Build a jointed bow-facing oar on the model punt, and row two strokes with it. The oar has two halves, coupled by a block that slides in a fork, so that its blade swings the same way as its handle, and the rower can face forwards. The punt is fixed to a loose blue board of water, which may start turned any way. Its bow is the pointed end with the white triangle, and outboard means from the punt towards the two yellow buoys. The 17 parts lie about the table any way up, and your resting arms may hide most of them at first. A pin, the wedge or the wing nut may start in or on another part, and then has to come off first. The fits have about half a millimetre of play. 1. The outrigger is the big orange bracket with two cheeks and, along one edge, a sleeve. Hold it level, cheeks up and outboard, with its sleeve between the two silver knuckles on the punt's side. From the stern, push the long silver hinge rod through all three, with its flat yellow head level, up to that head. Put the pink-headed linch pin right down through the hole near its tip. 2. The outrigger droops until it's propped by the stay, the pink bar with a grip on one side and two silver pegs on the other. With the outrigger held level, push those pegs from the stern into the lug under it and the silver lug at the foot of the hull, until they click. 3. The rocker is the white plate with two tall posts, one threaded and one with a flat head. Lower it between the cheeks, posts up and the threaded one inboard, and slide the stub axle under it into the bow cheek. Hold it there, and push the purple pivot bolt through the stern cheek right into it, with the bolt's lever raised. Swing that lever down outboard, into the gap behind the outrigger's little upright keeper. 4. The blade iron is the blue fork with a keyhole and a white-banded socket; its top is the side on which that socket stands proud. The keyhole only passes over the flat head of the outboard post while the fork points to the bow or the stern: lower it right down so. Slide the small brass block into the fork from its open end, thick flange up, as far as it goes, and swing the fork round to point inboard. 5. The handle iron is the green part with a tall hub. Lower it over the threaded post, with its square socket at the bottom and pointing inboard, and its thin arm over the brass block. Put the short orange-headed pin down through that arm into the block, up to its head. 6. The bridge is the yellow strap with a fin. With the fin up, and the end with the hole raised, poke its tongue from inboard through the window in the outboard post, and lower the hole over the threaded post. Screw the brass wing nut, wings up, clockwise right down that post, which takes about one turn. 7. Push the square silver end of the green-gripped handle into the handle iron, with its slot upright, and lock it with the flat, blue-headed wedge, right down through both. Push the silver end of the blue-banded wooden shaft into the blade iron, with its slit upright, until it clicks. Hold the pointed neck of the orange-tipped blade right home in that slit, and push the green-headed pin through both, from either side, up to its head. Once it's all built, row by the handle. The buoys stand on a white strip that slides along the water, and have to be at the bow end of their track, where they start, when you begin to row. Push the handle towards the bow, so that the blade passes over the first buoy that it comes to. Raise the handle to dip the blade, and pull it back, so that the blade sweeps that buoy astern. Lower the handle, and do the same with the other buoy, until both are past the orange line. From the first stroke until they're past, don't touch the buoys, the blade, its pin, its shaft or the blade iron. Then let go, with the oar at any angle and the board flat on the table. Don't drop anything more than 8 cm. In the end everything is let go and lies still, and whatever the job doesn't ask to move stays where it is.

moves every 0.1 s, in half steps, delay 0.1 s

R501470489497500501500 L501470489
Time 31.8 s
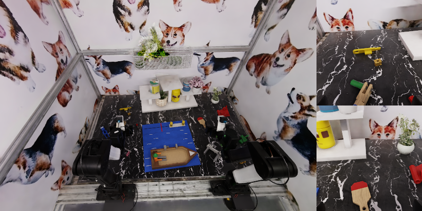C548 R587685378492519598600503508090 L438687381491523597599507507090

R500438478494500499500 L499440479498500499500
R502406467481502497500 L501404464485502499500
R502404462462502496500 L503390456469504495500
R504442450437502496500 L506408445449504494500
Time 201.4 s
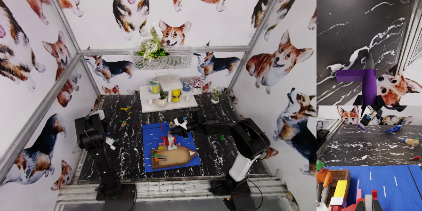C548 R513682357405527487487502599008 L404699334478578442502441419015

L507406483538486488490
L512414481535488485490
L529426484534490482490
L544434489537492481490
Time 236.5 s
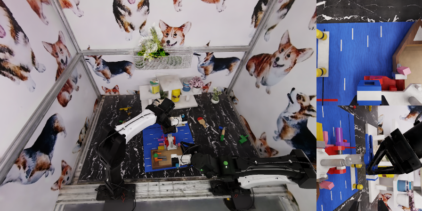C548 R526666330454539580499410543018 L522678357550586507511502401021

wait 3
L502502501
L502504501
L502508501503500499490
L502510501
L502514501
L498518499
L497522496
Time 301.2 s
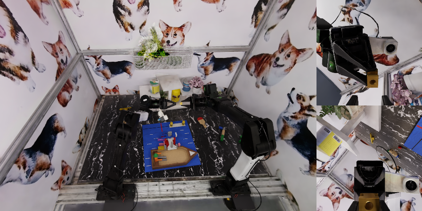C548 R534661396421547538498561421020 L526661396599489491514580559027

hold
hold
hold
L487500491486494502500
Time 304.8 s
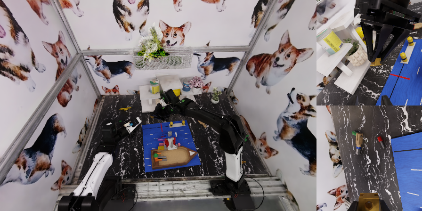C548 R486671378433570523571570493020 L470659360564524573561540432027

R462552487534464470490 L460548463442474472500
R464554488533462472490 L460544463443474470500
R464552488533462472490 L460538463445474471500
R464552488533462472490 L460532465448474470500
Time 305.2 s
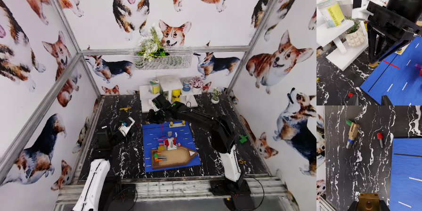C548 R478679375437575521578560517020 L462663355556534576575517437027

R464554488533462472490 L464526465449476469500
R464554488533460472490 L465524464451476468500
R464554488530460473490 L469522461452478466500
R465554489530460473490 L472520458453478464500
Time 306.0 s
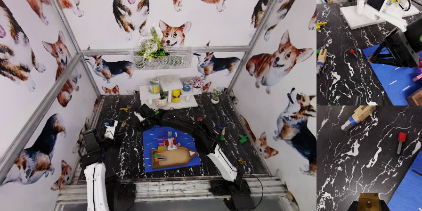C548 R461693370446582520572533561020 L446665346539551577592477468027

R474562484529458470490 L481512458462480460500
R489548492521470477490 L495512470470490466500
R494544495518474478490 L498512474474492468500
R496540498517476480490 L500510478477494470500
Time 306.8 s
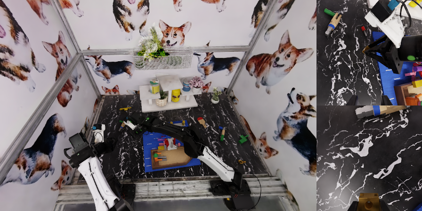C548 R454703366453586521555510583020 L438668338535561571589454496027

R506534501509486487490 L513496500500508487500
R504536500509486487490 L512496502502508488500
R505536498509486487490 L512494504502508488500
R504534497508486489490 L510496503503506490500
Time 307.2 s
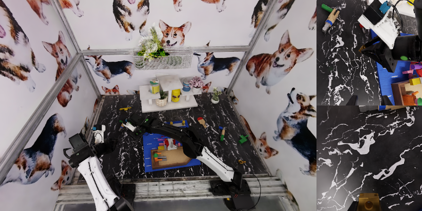C548 R454706366455587522550504586020 L439668338538561570587451495027

R504526497506490489490 L507496504501504494500
R504520500504494493490 L504496502
R504514500503496495490
R507514499501498494490
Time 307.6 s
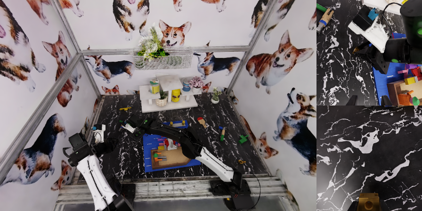C548 R453708366456587522547501588020 L440667338541559570586449493027

R507514499
R507514499
R505514498
R505512498
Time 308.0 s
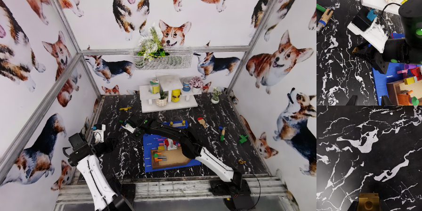C548 R454708366457587522547500588020 L440667338541559570586449493027

R503508499
hold
hold
hold
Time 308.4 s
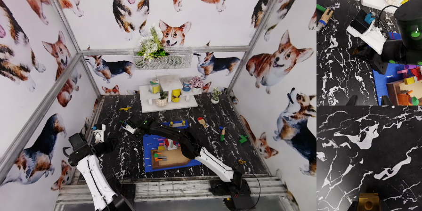C548 R454710366458588522546500589020 L440667338541559569585449493027

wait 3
R500506500501500503490
R500512500
R500512500
R498502504502500505490
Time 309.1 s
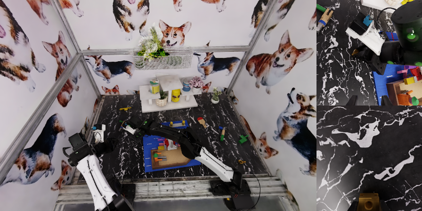C548 R455713366459589521546500589020 L440667338541559569586449493027

R495500504503500508490
R498500504503500508490
R504500500
R507500499
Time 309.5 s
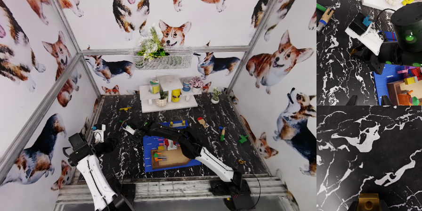C548 R453713366455586524546500589020 L440667338541559569586449494027

R508500497
R511500497
R511500497
R511500497
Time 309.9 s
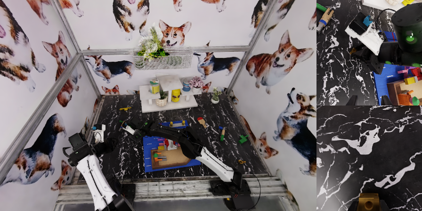C548 R453713367454586524546500589020 L440667338541560569586449494027

R511500497
R511502497
R509502496
R507500495
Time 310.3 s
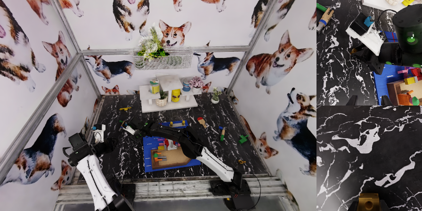C548 R453713366454586524546500589020 L440667338541560569586449494027

R505500496
R504500497
hold
hold
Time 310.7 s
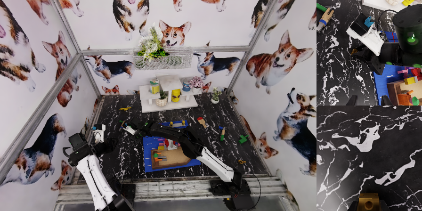C548 R453713366455586524546500589020 L440667338541560569586449494027

hold
hold
hold
R500500500500500500515
R500498500500500500515
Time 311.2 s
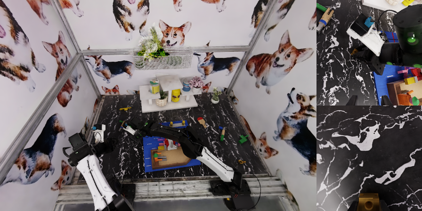C548 R454713366455586524546500589020 L440667338541560569586449494027

R500498500500500500513
R488492505
R485488508503500506500
R485488508505500507500
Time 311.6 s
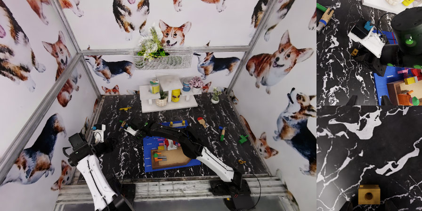C548 R456714365459588522546500589033 L440667338541560569586449494027

R490478506505500507500
R496468503503500506500
R508460497
R514448494
R524422485503500506500
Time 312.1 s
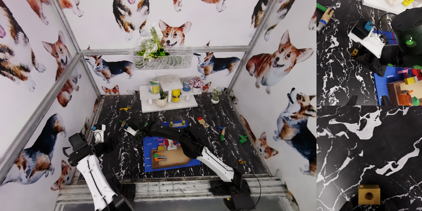C548 R457714364459589521546500589033 L440667338541560569586449494027

R529402479504500509500
R526410480503500506500
R528414476511494506500
R537426468516488499500
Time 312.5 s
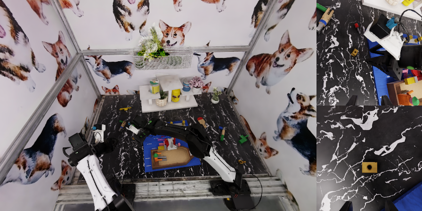C548 R461701362456587523546500589033 L440667338541560569586449494027

R536456469514488494500
R530448468523482491500
R529444470532476490500
R545444462538472484500 L505510507488496494500
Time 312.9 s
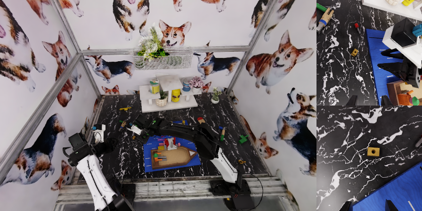C548 R468696356459588524538492592033 L440667338541560569586449494027

R545434461542468484500 L510520516475492487500
R543430466544468485500 L512530524463488485514
R544432467547468484500 L508534529458482485514
R549440467546468481500 L502534530456476488507
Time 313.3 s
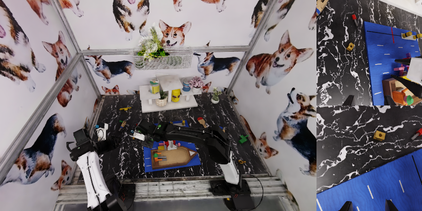C548 R475688347461586533519473594033 L444671341545566559581442503040

R552446466547468479500 L501534532457472491500
R553448464547470479500 L501534532456470493500
R554450465547470479500 L501534532457470496500
R555452463547470479500 L500536534455468499500
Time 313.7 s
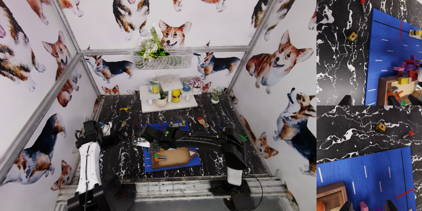C548 R483681339463583542499454589033 L446677345545577546577441524040

R557454464547472479500 L501538532456468502500
R557456464547472479500 L501540532457466505500
R558460463547474479500 L502540530458466507500
R561464462547474479500 L502542530458464512500
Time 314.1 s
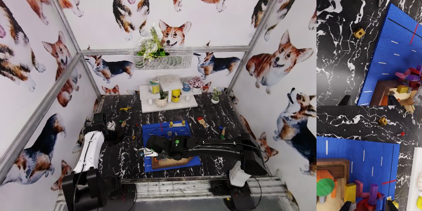C548 R492676331463577552478439576033 L448682350540586532573449545040

R561466462547476479500 L502542530459464514500
R563466461547476479500 L502544530459462517500
R562466463550478479500 L500546530460462520500
R565468462550480479500 L502546526463462523500
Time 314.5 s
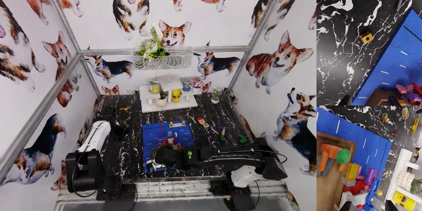C548 R501672322461570560460428557033 L451688357531593519568464563040

R562470467547482479500 L501544521466462525500
R550478481538490484500 L495534509475468523500
R537486499527498487500 L494534508475470525500
R524492510518504491500 L493534505477472526500
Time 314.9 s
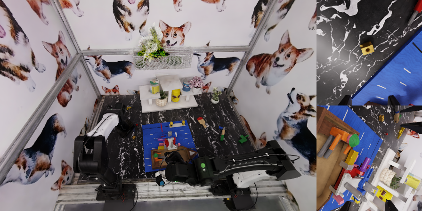C548 R507669315458561567450423540033 L454693361521597512562478576040

R517496511513504493500 L496536507477474526500
R513498509510504494500 L490528497483480520500
R514500507507504495500 L488522496485480519500
R512500506506504497500 L488520496488482519500
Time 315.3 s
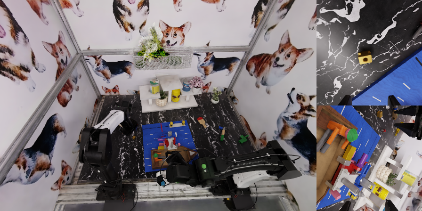C548 R508668316460560569449423538033 L455697365512599507556487582040

R511500506506504497500 L492522498487484520500
R507500504 L492524494487486520500
R504500502 L490524493487486520500
L489522494487486520500
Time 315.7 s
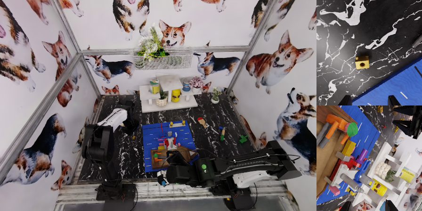C548 R509668317462559571448422536033 L456699367506600506552492585040

L489520492487488516500
L486516488488492514500
L485512481489494512500
L485510481490496511500
